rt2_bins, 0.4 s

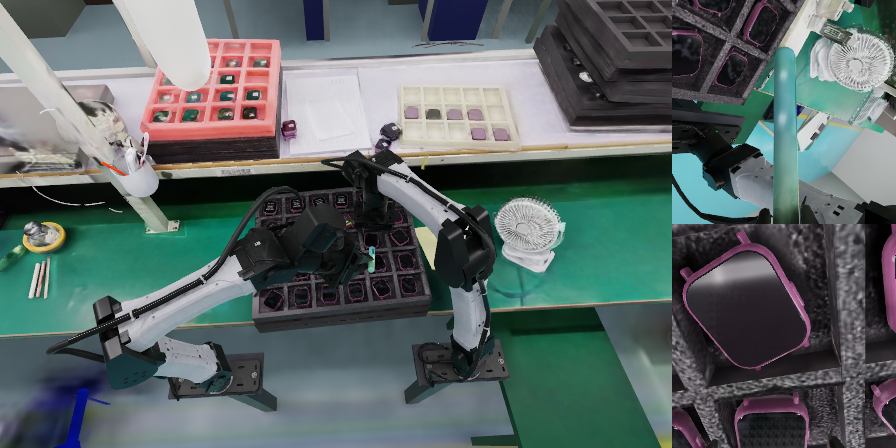R 320 -100 128, -3 -2 -100, -14 -99 3, 45. L 161 -59 282, 22 -72 -65, 56 -45 69, 11. Camera -155 7 934, 53 -1 -85, -5 -100 -2

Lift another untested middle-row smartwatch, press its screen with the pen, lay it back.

0 129 128 128 128 128 128 131 128 128 128 128 128 128 255
